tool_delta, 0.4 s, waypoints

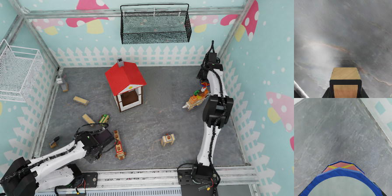R 391 887 665, 26 88 39, 85 -3 -52, 72. L -262 939 220, -22 97 13, 52 1 85, 31. Camera 986, 1 86 51, 100 -2 0

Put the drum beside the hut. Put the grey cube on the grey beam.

R494467409502508502460 L500503495499500500469
